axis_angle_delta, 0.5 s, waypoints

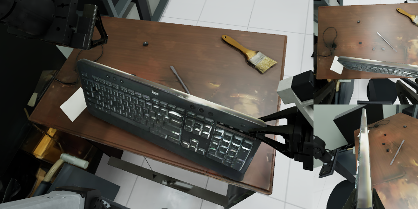R 257 -49 164, 1 93 -37, 95 -13 -30, 23. L 278 279 316, 47 1 -88, 1 -100 -1, 93. Camera 72 9 570, 39 31 -87, 35 -92 -17

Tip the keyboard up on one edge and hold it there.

right position: 0.5 0.3 0.4; rotation: 0.29 -0.95 0.09 5.0; gripper: 1.2
left position: 0.0 0.0 0.0
